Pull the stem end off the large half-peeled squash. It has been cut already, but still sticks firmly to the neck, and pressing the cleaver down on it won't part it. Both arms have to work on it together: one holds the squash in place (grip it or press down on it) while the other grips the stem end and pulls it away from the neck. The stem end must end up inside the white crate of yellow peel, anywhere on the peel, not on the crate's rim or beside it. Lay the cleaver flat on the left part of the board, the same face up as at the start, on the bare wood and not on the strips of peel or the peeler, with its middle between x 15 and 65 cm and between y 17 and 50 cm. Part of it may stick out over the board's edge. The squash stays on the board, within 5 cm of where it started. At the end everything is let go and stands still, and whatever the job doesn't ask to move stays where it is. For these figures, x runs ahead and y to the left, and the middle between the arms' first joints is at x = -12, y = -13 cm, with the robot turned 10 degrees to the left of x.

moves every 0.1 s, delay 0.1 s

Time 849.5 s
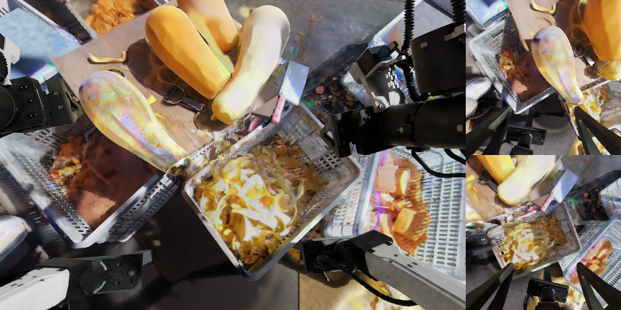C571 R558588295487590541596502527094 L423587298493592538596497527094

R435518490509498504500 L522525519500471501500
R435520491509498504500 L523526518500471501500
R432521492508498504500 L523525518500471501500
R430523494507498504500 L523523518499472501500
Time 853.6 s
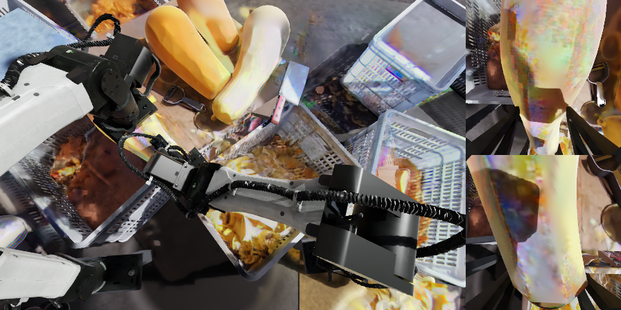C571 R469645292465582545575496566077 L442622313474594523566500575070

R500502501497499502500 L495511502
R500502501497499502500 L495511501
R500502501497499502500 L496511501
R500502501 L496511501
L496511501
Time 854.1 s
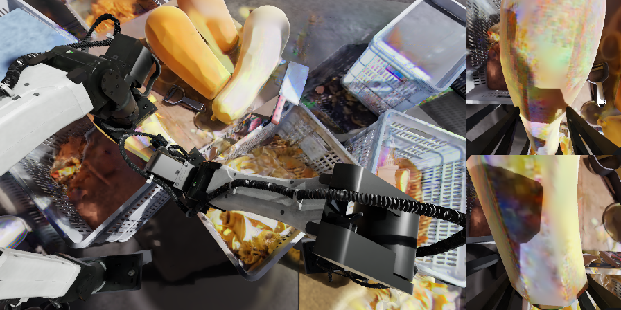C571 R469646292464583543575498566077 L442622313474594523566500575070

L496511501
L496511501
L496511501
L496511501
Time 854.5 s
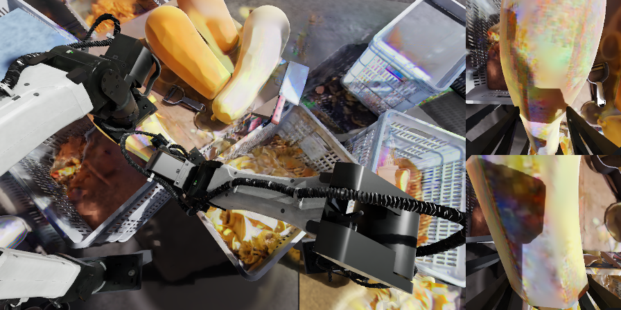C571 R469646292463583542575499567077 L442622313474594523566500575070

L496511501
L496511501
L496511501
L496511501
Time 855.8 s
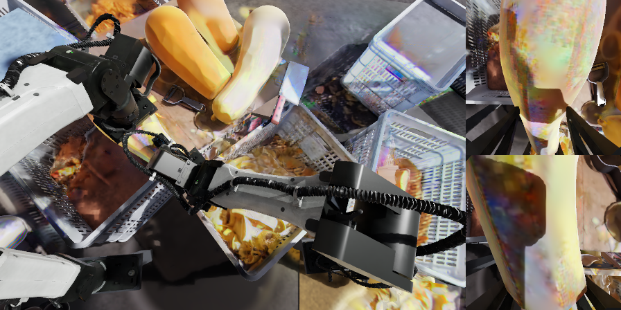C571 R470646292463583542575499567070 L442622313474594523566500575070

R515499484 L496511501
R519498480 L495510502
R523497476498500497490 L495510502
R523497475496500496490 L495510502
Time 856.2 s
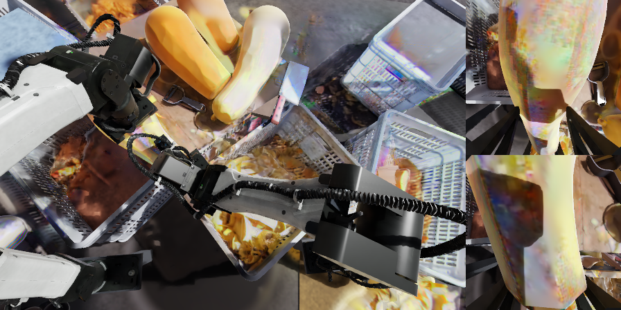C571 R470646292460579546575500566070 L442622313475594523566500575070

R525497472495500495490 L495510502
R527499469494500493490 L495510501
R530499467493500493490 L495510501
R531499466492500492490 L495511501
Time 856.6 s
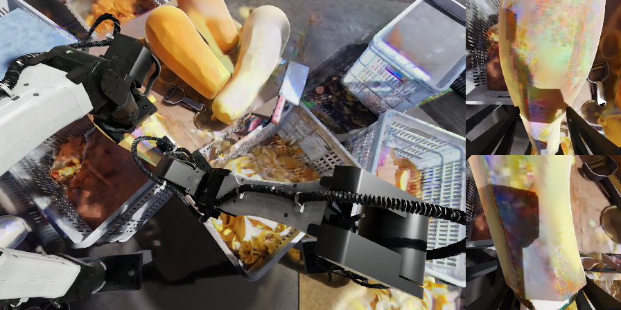C571 R470646292458577548575500566070 L442622313475594523567500575070

R532499464492500491490 L495511501
R533499461491499490490 L495511501
R530497463493497490490 L495511501
R518493479495499496490 L495510501
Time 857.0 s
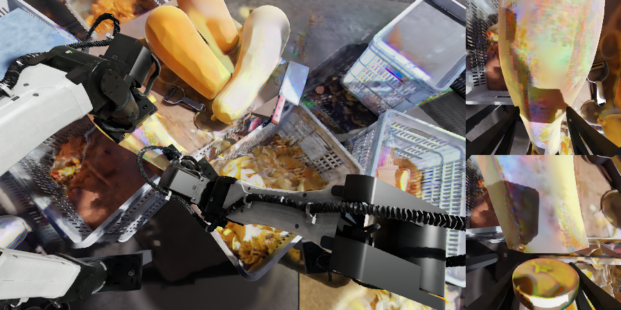C571 R475648286461580546575499566070 L442622313475594523567500575070

R514493488497501497490 L495510501
R512493490497501498490 L495511501
R510492490497500499490 L495511501
R510491490 L495510501
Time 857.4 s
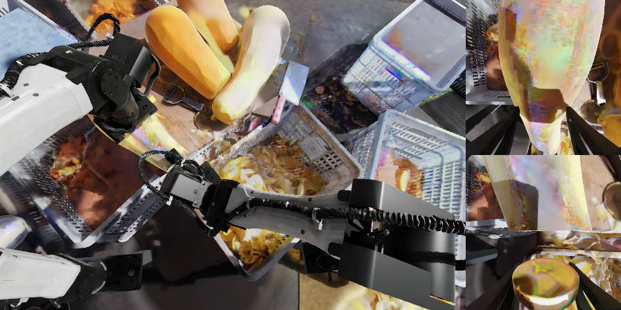C571 R477648284463582544575498566070 L442622313475594523567500575070

R509491490 L495511501
R507491492 L495510501
R503495494 L495510501
R503501496 L495510501
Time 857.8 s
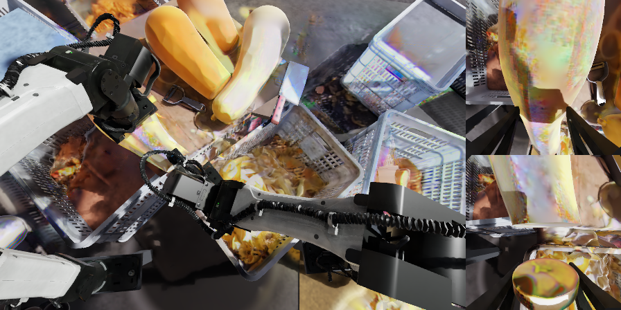C571 R479645283462582543575500566070 L442622313475594523567500575070

R503504497 L495511501
R502503499 L495511501
L495510501
L495510501
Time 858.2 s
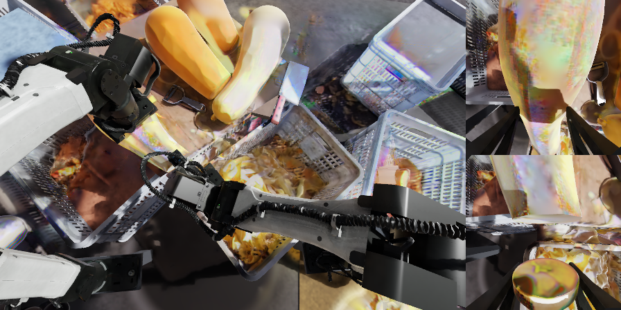C571 R480646282464583542575499566070 L442622313475594523567500575070

L495511501
R506501498499500499490 L495511501
R513501495498500497490 L495510501
R531502487494500494490 L495511501
R546501481490500491490 L495510501
R561502475487500489490 L495510501
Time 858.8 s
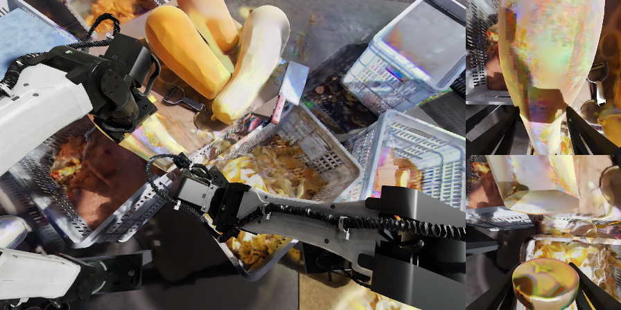C571 R485647279467586539575499567070 L442622313475594523567500575070

R569505472485501486490 L495510501
R576510471483501484490 L495511501
R579513472482502483490 L495510501
R578521472481501482490 L495511501
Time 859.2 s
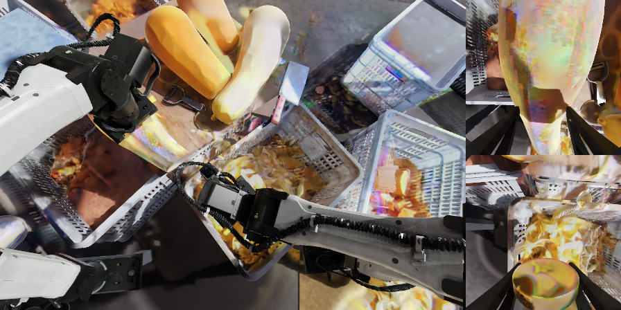C571 R505646270476593527574500567070 L442622313475594523567500575070

R575529470481500482490 L495511501
R559543475482499482490 L495510501
R545554479482498483490 L495510501
R528555486484498486490 L495511501
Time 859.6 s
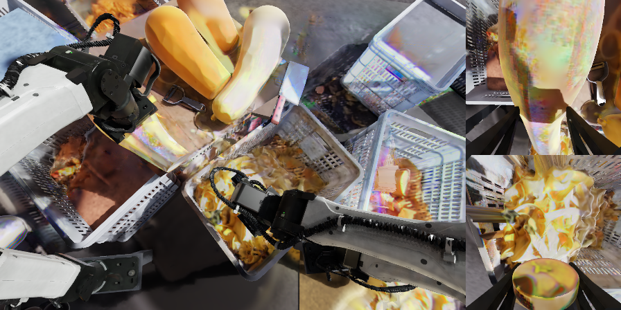C571 R525655262492599511576499565070 L442622313475594523567500575070

R518555491486498488490 L495511501
R508542495490498494490 L495510501
R503533499494498498490 L495511501
R500525500496498500490 L495511501
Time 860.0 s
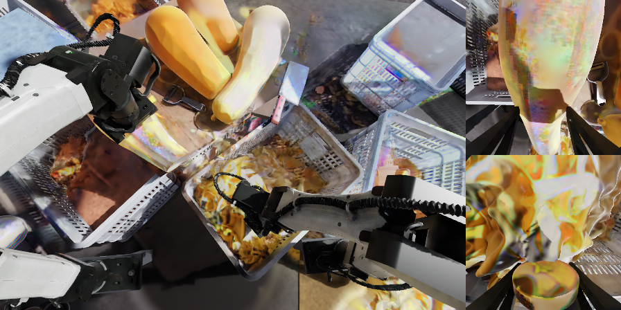C571 R531670259504600499575497566070 L442622313475594523567500575070

R502524500497498499490 L495510501
R506519498497499498490 L495511501
R508513497497499497490 L495511501
R509509497497499497490 L495510501
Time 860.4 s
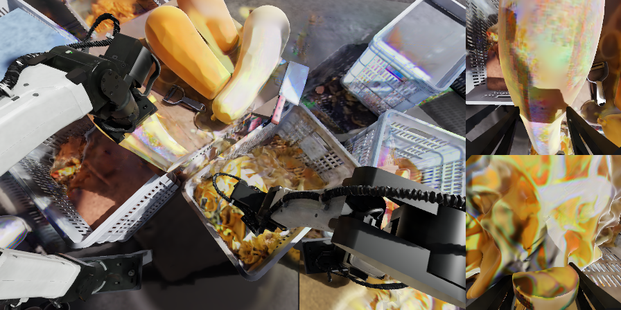C571 R529675260502600499575499566070 L442622313475594523567500575070

R510508496496499496490 L495510501
R511508496496499496490 L495511501
R512508496496499496490 L495511501
R510507496497499496490 L495510501
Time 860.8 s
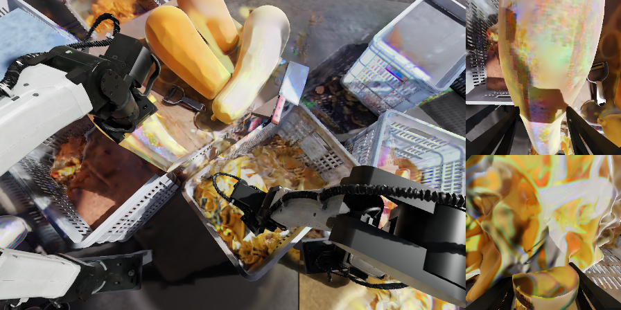C571 R529675260501600499575500566070 L442622313475594523567499575070

R507504497498499497490 L495510501
R504502498 L495510501
R502500499 L495510501
R502500499 L495510501
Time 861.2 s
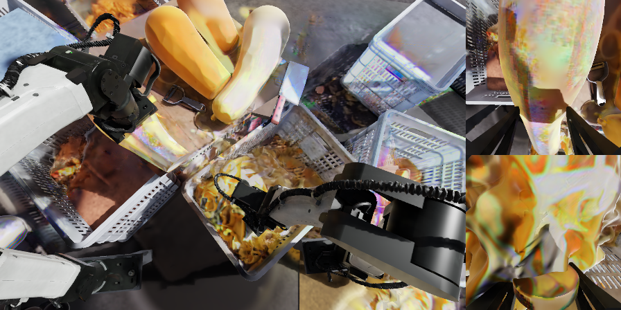C571 R531677260504600497574499567070 L442622313475594523567499575070

R502500499 L495510501
R502500499 L495510501
R502500499 L495511501
R502500499 L495511501
R502500499 L495510501
L495511501
L495510501
L495510501
L495511501
L495510501
L495510501
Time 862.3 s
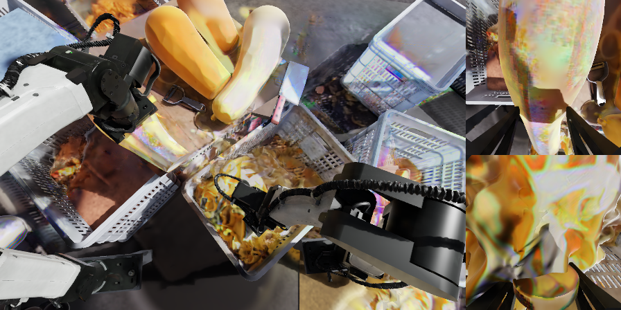C571 R531677259504600497574499567070 L442622313475594523567499575070

L495510501
R500500500500501500525 L495510501
R500500500500501500525 L495511501
R500500500500501500522 L495511501
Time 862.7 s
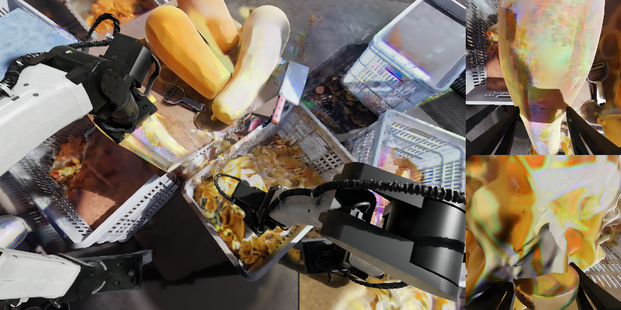C571 R532677259505600496574499567083 L442622313475594523567499575070

L495511501
L495510501
L495511501
L497501499500502501500
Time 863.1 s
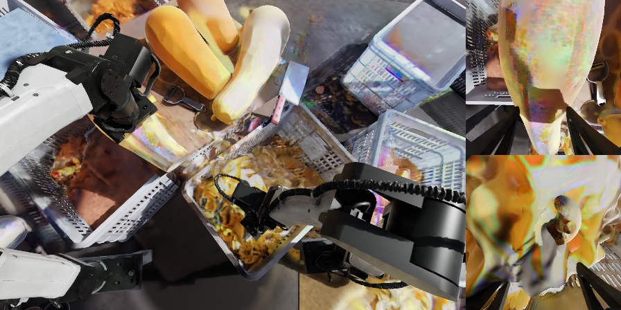C571 R532677259505600496574499567094 L442622313475594523567499575070

L499493498502505501500
R500491501501501501500 L505475495505511501500
R500483501501502501500 L511457492508516501500
R502462501503505502500 L527449494512519501500
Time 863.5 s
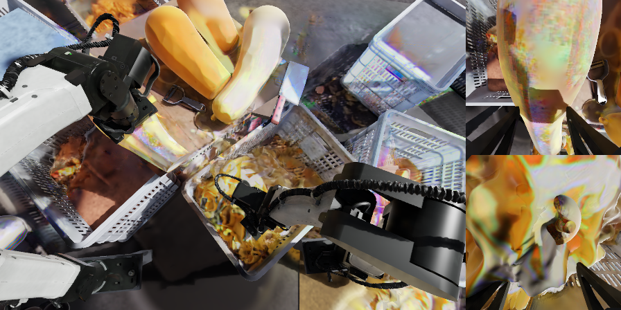C571 R532677259505600496574499567094 L442622313475594524569500573070

R501442502505508504500 L540448494513519500500
R509428504507510505500 L559460497513520501492
R520424504506512503500 L568471502514520500492
R536430508506512500500 L574479504515520500492
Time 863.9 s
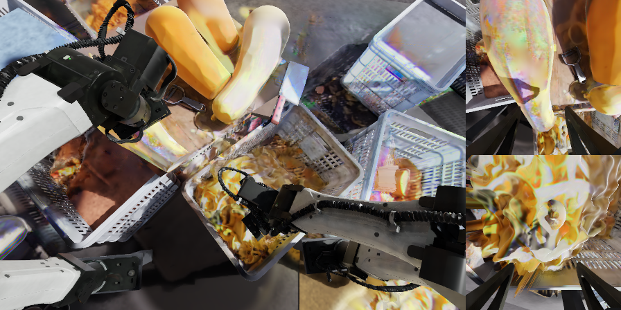C571 R532660260498600500579501561094 L456612311482591538583494555064

R547434514506512498500 L577484509515519500500
R557441519507512498500 L580489516517519499493
R562446521507509498500 L581491520518519498495
R564449522507506498500 L580496523518519497494
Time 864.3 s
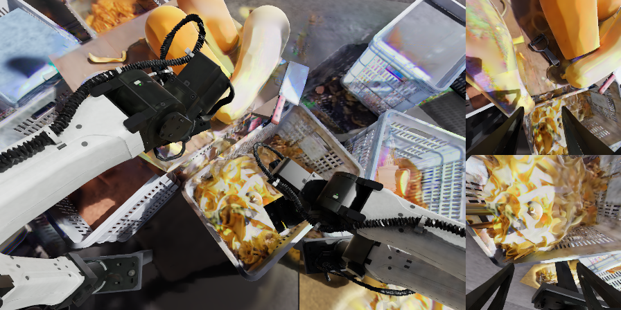C571 R542642264495600505588502547094 L476612310489587547593492537056

R562450521508503499500 L581498527518519496500
R559450521508501499500 L580505532519519496500
R555450520508499500500 L579510534519520496500
R545456516507496500500 L576515537519521495500
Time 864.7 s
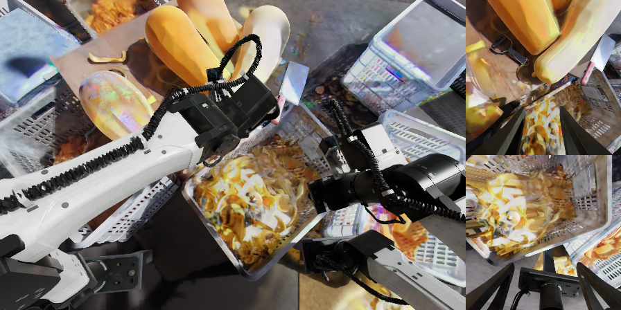C571 R566626273496599513597500526094 L501620315500581558599491514050

R535462513507493501500 L576517539519522494500
R519473508506490501500 L575516540520522493500
R510480507505490501500 L578514540520523492500
R502487506504490501500 L573508534518521491500
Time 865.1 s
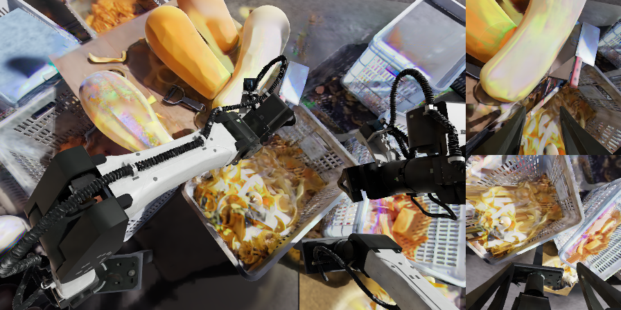C571 R579617276496599516598500521094 L518636325510575565600493493050

R500489506504493500500 L568501529516520490500
R498490507505494500500 L555490521513516490500
R498490507506495500500 L546483515511512491500
R498490508506495500500 L535478510509508491500
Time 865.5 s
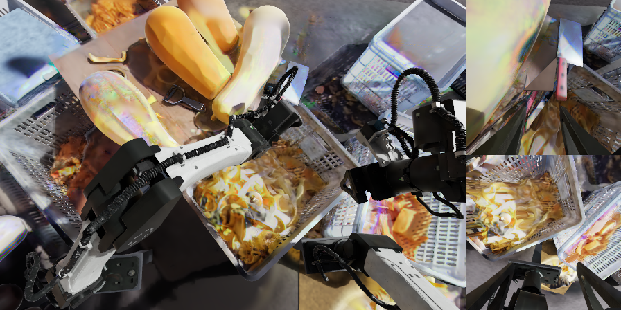C571 R579617276495599514597501525094 L530645332521569569597494477050

R498490508506496500500 L529477506507506491500
R498491507506497500500 L524479503506505492500
R499494505504498500500 L523481502505505492500
R499496504503498500500 L522482502505504493500
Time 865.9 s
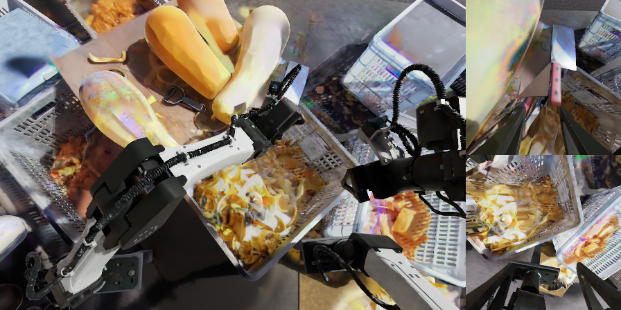C571 R579615277495598517596501527094 L533644334524567571596493474050

R499496503503499500500 L521482502504504493500
R500498502 L518484501504503494500
L512489501503502495500
L505496501
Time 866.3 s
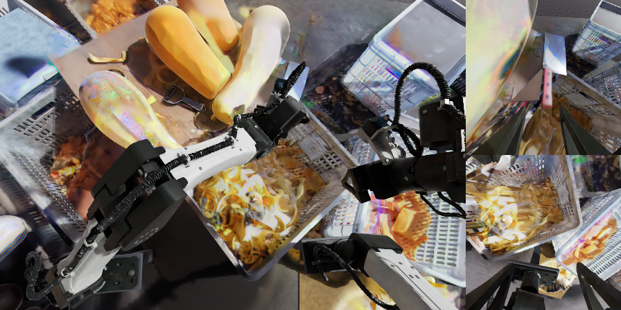C571 R579614277494598518596500529094 L538641334529563572595489471050

L501499501
hold
L498502501
L498502500
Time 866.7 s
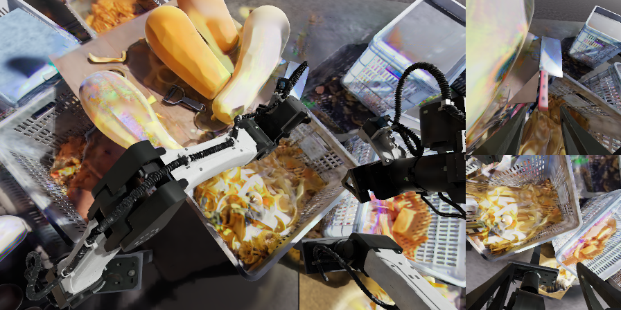C571 R579614278494598519596500529094 L539640334531561573595488470050

L498502500
L498502500
L498502500
L498501500
L498502500
L499502500
L499502500
L502507503502500505500
L505512505505501508500
L509520510510501514500
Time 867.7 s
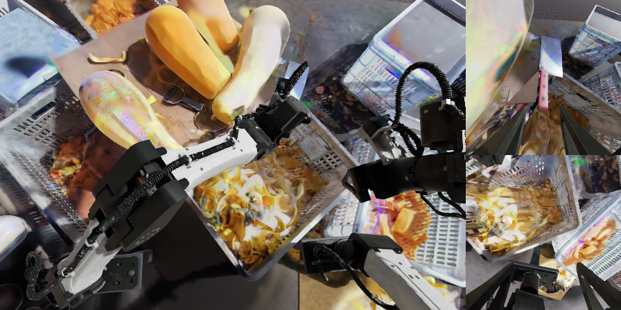C571 R579614278494598519596500529094 L539641335531561573595489470050

L511523512514501518495
L514520515516501518494
L513516518516501517500
L509511525512500512500
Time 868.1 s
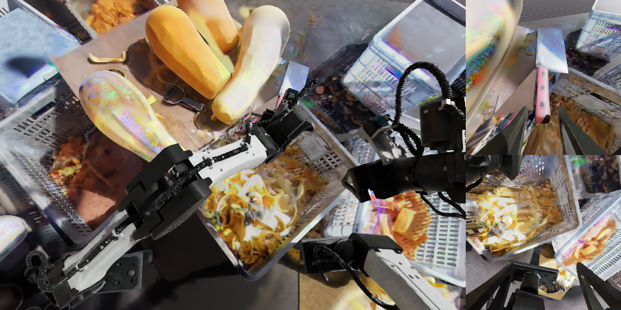C571 R579614278494598519596500529094 L543651337524560576594505466045

L506508531509499507500
L503506529506498504500
L499508524503498503500
L493511519501497504500
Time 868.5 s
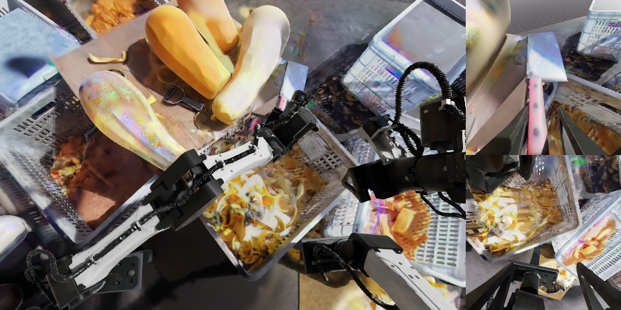C571 R579614278494598519596500529094 L550656344523552582592514464045

L491512515499497505500
L491509509499498505500
L489509505498498505500
L488508503498498505500
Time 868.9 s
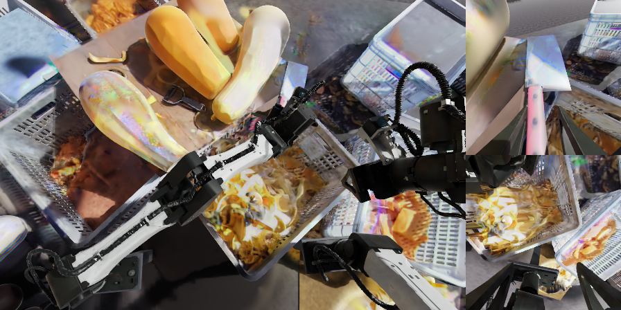C571 R579614278494598519596500529094 L551657348523551583593514465045

L488508503498497505500
L488508503498497505500
L488508503498497505500
L488508503498497504500
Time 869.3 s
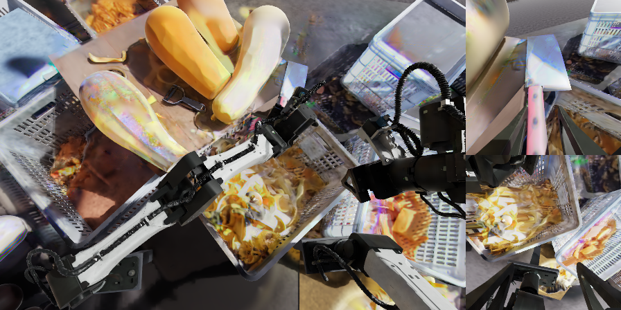C571 R579614278494598519596500529094 L551657348523551583592515465045

L489508503499497503500
L489508503499498503500
L490508503499498503500
L490508503499498503500
L490507503499498503500
L490507503499498503500
L491507502499498503500
L491507502499498503500
L491507502499498502500
L492507502499498502500
L491507502499498502500
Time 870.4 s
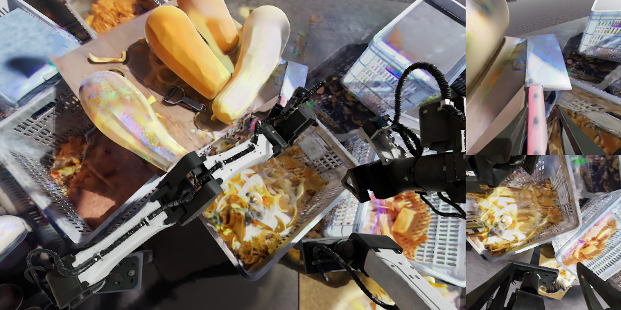C571 R579614278494598519596500529094 L550657348523551583592516465044

L492506502498498502500
L492507502498498502500
L492506502498498502500
L492506502498498502500
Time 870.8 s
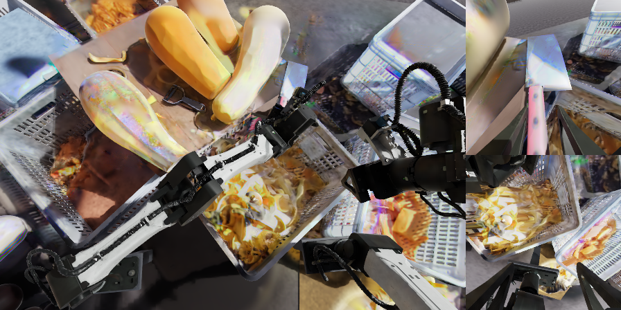C571 R579614278494598519596500529094 L550657348523551583592516465044

L492506502498498502500
L492506502498498502500
L492506502498498502500
L492506502498498502500
L490503503498498502500
L489501504498498502500
L489501504498498502489
L489502504498498502489
L491501503498499502494
L493501501
